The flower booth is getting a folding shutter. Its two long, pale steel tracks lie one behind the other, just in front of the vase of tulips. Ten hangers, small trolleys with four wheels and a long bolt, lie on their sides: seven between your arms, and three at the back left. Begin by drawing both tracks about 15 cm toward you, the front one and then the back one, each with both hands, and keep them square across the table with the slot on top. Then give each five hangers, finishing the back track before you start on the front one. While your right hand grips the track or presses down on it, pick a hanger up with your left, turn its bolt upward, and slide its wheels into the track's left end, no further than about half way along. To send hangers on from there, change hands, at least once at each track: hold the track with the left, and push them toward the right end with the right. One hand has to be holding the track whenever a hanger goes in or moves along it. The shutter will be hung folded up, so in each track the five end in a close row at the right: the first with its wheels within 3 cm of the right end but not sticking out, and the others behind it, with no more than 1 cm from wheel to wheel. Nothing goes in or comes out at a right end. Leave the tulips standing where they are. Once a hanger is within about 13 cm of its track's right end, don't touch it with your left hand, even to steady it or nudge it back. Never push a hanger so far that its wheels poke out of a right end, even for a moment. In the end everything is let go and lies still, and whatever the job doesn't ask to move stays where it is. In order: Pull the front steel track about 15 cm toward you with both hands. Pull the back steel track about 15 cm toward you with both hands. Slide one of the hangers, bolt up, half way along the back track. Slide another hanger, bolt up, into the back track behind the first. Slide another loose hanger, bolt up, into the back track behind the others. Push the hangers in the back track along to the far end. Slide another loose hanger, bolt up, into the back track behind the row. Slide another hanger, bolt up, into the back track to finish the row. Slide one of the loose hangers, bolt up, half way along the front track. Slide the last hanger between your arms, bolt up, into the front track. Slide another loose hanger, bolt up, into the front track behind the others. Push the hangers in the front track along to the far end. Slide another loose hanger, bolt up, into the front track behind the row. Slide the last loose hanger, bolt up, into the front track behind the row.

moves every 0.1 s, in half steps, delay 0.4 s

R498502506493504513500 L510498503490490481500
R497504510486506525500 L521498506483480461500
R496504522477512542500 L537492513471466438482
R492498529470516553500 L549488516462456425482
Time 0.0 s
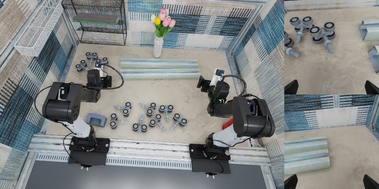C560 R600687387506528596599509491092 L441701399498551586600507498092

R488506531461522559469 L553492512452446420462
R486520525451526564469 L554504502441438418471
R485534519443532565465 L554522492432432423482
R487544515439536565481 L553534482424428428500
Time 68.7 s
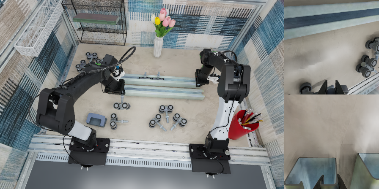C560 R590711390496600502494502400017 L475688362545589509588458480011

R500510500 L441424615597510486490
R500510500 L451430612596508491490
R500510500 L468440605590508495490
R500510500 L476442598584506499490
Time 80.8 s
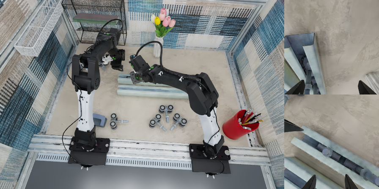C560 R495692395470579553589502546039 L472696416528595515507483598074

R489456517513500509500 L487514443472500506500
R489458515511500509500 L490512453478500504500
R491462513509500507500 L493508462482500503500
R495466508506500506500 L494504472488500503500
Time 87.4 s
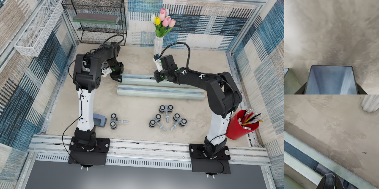C560 R527695403468576557588502547011 L468715406525597498504501600056

R562504493501508490490 L498508496
R544502493499506492490 L498508496
R531502492500504494490 L498508496
R523498492500504496490 L500508496
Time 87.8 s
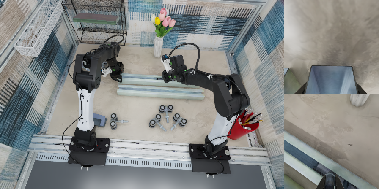C560 R538695403468576556588502548011 L469715406526597498504501600055

R517496493502502498490 L500508496
R517496493 L498508496
R517496493 L498508496
R517496493 L500508496
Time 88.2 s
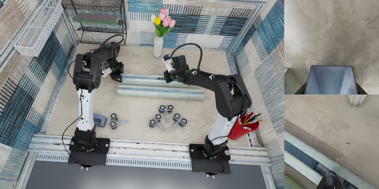C560 R540695402467576556587502548011 L469715406526597498504501600055

R517496493 L500508496
R517496493 L498508496
R516496495 L498508496
R514496499 L500508496
R510498499 L500508496
R508496499 L498508496
R506496500 L498508496
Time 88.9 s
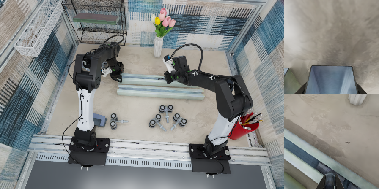C560 R541695402466575556587502549011 L469715406526597498504501600055

R504496500 L500508496
L500508496
L498508496
L498508496
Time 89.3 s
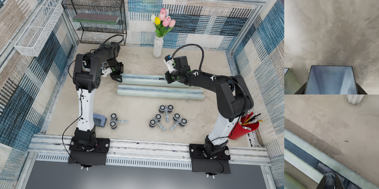C560 R542695401467576557588502548011 L469715406526597498504501600055

R498498502 L498508496
R496498502 L500508496
R496498502 L498508496
R496498502500500502514 L498508496
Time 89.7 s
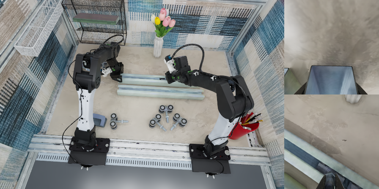C560 R543695401469576557588501548011 L469715406526597498504501600055

R496498502500500502511 L498508496
R498486496500500502527 L500508496498502500509
R493480489498496502517 L500506496
R498460476494498504511 L500500496498502500515
R504442470492500507500 L498494496498502500514
R518434473479520518500 L498468498498500500514
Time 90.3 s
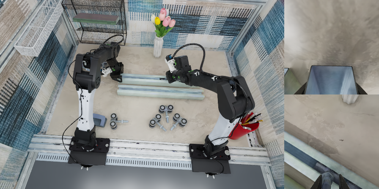C560 R544694402470576558589499546026 L469715406526597498504501600055

R532434477468538529500 L498442500500500500506
R553456484445566542519 L500416500500502502500
R569482483428584552519 L500396500502504500500
R579508480416600557525 L501398482506528502500
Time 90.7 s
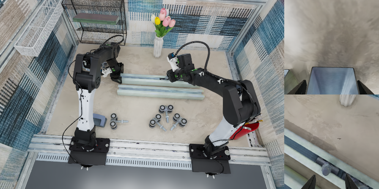C560 R547686398471576559589500545040 L468715405526597497505501600070

R578536476408608559516 L501408460508550503500
R574570468404612560508 L504420427511584507500
R571584464404614558500 L505428411515610509500
R565590465410614553500 L510440393515630509485
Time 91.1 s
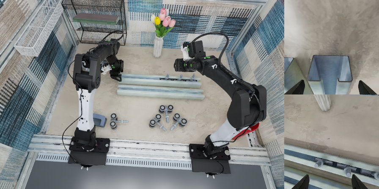C560 R558672400476579556597522511062 L469709406525597497506502600074

R560590471416614549500 L511446389515638507485
R554594472421612544500 L508450391514642505483
R550598476425610540500 L504452395514642503490
R542600477433596535500 L504456397512644503495
